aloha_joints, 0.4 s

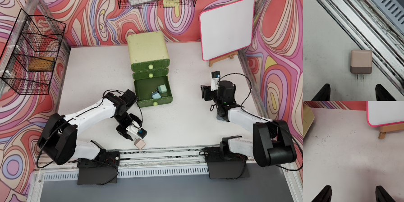R joints 6 68 19 19 -1 -1, 335 -261 101, 86 12 -50, 13 -99 -1, 58. L joints -38 76 43 -58 27 94, 100 123 72, -30 -34 -89, -74 67 -1, 61. Camera -188 39 933, 47 0 -88, -4 -100 -2
[-0.668, 1.335, 0.757, -1.015, 0.473, 1.640, 0.65, 0.100, 1.191, 0.332, 0.325, -0.014, -0.022, 0.61]

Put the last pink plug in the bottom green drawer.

[-0.672, 1.323, 0.728, -1.024, 0.513, 1.646, 0.65, 0.100, 1.192, 0.332, 0.325, -0.014, -0.022, 0.62]
